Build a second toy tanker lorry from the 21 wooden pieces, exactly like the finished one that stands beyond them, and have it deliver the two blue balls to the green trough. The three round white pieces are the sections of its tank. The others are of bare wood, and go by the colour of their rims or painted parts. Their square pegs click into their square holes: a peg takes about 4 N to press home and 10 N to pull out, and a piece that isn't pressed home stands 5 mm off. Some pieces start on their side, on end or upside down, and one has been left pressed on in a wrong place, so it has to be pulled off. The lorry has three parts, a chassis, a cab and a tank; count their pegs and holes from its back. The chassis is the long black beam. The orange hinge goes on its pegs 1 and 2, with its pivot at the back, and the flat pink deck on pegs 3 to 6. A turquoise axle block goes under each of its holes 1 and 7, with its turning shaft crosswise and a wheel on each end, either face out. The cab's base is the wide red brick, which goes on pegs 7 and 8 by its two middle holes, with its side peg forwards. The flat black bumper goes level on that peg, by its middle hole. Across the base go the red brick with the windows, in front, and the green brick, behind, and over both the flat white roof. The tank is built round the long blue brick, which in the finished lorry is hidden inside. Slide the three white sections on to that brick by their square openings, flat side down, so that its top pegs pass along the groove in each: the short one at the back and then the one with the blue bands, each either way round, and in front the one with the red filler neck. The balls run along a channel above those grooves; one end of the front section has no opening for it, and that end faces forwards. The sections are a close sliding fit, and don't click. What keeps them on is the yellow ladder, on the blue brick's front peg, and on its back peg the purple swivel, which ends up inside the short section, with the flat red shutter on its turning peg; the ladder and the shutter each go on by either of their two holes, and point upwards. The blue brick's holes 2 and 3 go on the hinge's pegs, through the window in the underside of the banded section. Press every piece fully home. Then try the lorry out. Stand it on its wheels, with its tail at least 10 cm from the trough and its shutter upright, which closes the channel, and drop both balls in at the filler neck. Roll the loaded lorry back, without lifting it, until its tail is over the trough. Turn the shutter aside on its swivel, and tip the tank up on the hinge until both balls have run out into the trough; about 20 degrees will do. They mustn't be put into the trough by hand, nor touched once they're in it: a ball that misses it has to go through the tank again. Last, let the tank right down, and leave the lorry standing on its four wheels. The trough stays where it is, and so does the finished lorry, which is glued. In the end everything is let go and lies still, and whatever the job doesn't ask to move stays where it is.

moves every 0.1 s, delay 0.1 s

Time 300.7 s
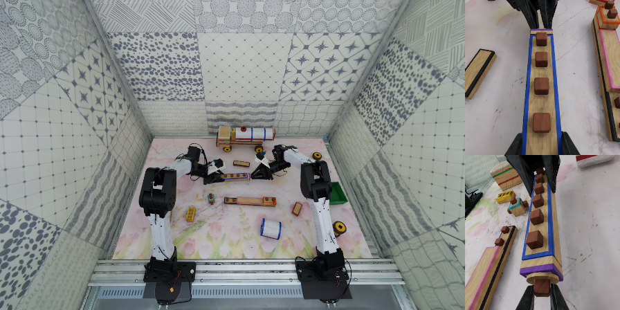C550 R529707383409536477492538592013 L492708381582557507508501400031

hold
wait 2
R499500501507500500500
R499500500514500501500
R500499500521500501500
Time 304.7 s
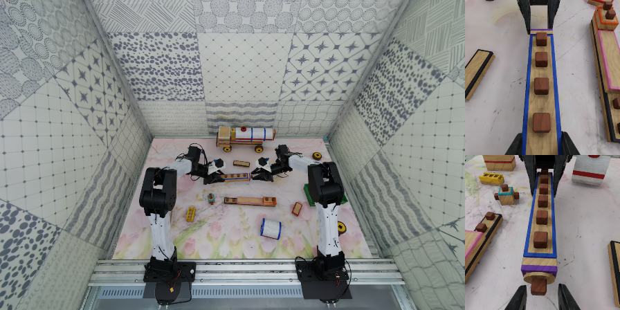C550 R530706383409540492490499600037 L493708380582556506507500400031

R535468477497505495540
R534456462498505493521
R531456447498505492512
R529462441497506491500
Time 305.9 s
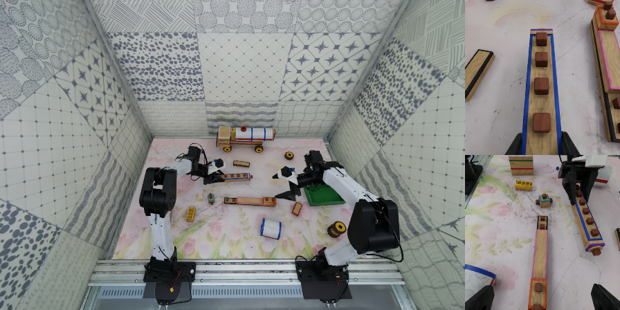C550 R550679348414551505503496600087 L493708381582556506507500400031

R512507466494506495500
R512514463493507494500
R514518455492508494500
R512514465493507495500
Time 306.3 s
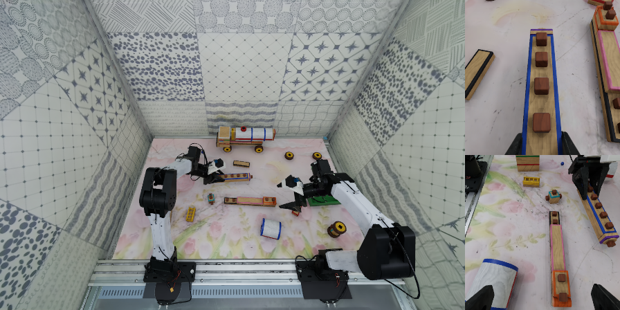C550 R552678338416554508507495600087 L493708381582556506507500400031

R510518468493507495500
R508525466492508494500
R509532459492509494500
R507524469495507495500
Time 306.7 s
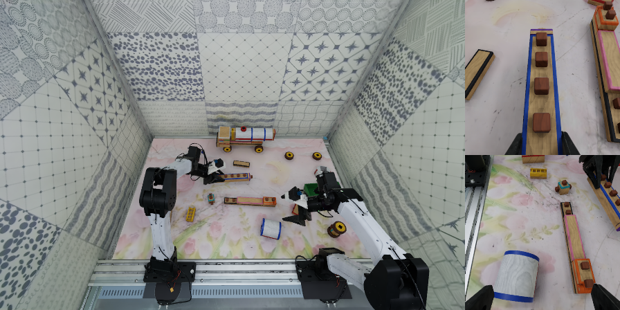C550 R555682325419558513513496599087 L493708381582556506507500400031

R505528479495507495500
R502533485494507496500
R501537487493507496500
R501532491495507496500
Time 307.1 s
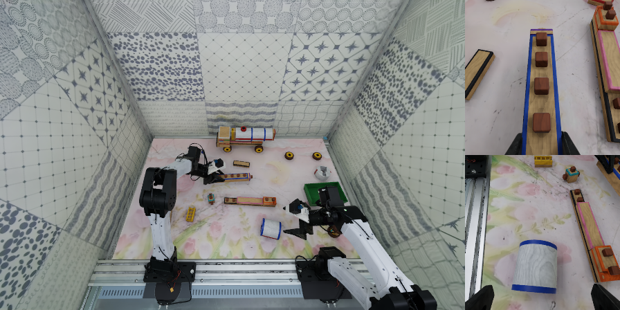C550 R556689317422560515517499598087 L493708381582556506507500400031

R501524496498506496500
R502518500498505497500
R501517503498504498500
R501518504497504498500
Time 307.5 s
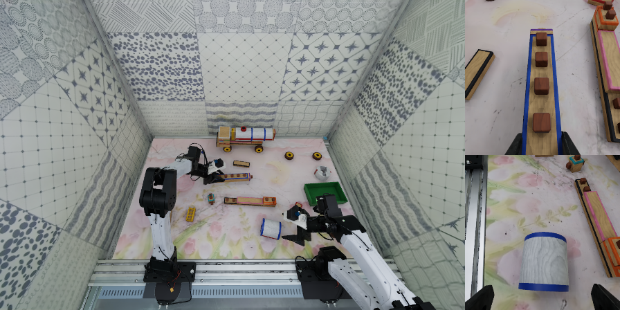C550 R555692315423561518520497598087 L493708381582556506507500400031

R500520503497503498500
R500519503498503498500
R499518503498503498500
R499518503498503498500
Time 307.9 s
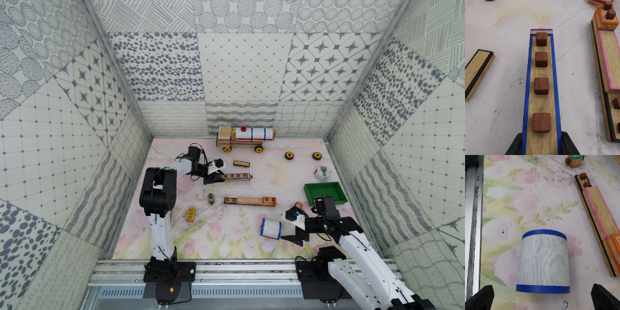C550 R555696315424562518521498598087 L493708381582556506507500400031

R500515503499503498500
R501512504499503498500
R502510503499503498500
R502509502499503499500
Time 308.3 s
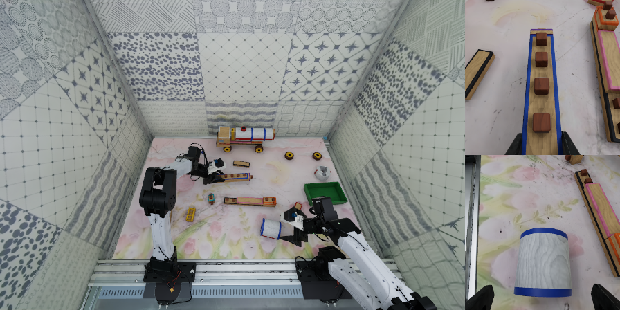C550 R554698316424562519522497598087 L493708381582556506507500400031

R502509501498502499500
R502509501498502499500
R502507501
R502505501
